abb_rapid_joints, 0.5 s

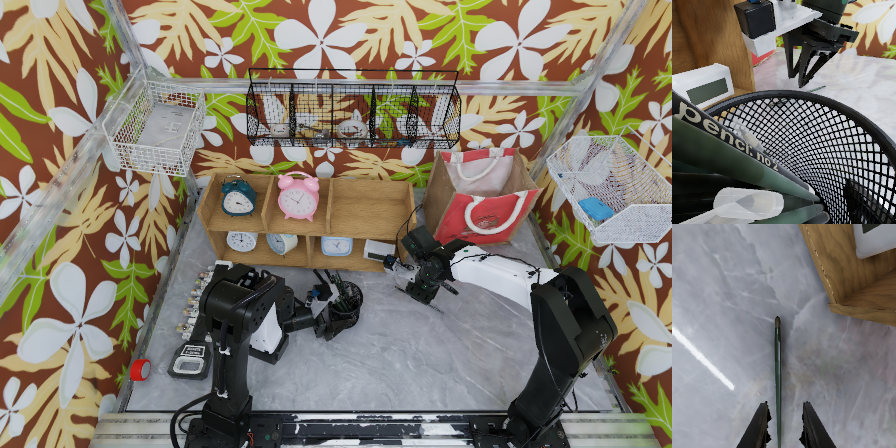R joints 30 103 69 -42 6 -28, 330 -130 47, 24 3 -97, 83 -53 19, 24. L joints -20 117 20 81 48 12, 282 66 47, 34 -92 -19, -94 -35 1, 83. Camera -124 97 872, 64 -1 -77, 0 -100 1
T_ROB_R: MoveAbsJ [30.2,102.9,69.1,-42.5,5.9,-28.1], vmax, fine, tool0;
T_ROB_R: g_MoveTo 24.3;
T_ROB_L: MoveAbsJ [-20.5,117.4,19.9,81.0,47.7,12.1], vmax, fine, tool0;
T_ROB_L: g_MoveTo 83.2;

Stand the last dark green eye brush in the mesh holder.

T_ROB_R: MoveAbsJ [30.4,104.4,65.9,-37.9,6.0,-27.9], vmax, fine, tool0;
T_ROB_R: g_MoveTo 23.0;
T_ROB_L: g_MoveTo 77.5;
